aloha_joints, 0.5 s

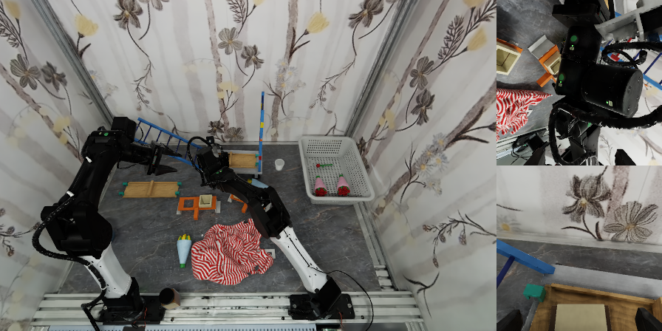R joints 40 151 129 -6 31 15, 581 86 109, 91 11 -40, 12 -99 0, 80. L joints 2 106 108 -72 54 -53, 399 183 273, 21 -79 -58, 60 -36 71, 52. Camera -123 -67 891, 63 0 -77, -1 -100 0
[0.036, 1.851, 1.885, -1.261, 0.941, -0.932, 0.54, 0.707, 2.629, 2.254, -0.106, 0.541, 0.260, 0.84]

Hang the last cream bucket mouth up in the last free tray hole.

[0.036, 1.851, 1.885, -1.261, 0.941, -0.932, 0.55, 0.707, 2.629, 2.254, -0.107, 0.541, 0.260, 0.40]
